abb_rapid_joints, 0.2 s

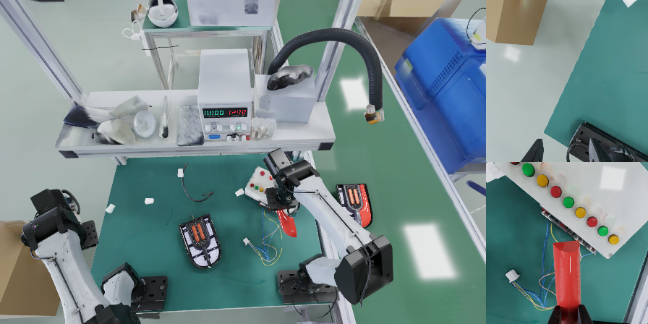R joints 23 75 65 -73 2 17, 214 -193 158, 11 2 -99, 11 -99 0, 15. L joints 35 52 56 -80 -12 14, 107 400 183, 7 32 -94, 40 -88 -27, 39. Camera -111 -50 945, 53 -3 -85, -5 -100 1
T_ROB_R: MoveAbsJ [23.4,75.1,64.7,-73.3,1.7,16.8], vmax, fine, tool0;
T_ROB_R: g_MoveTo 15.1;
T_ROB_L: MoveAbsJ [35.2,51.6,55.8,-79.6,-12.4,14.0], vmax, fine, tool0;
T_ROB_L: g_MoveTo 39.5;

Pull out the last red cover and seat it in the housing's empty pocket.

T_ROB_R: MoveAbsJ [13.3,71.5,62.2,-72.7,0.1,6.2], vmax, fine, tool0;
T_ROB_R: g_MoveTo 0.0;
T_ROB_L: g_MoveTo 39.7;
